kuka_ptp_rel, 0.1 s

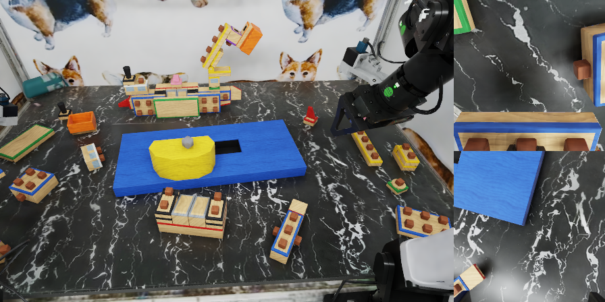R joints -12 69 65 -66 -21 -26, 262 -295 177, 36 28 -89, 37 -92 -14, 79. L joints 27 110 88 -71 -1 61, 310 460 82, -5 -2 -100, -56 -83 4, 13. Camera -158 -35 505, 74 -4 -67, -6 -100 0

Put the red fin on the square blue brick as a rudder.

R: GRIP(79.6)
L: PTP_REL {A1 -0.51, A2 0.00, A3 0.54, A4 -0.67, A5 0.03, A6 -4.67}
L: GRIP(0.0)
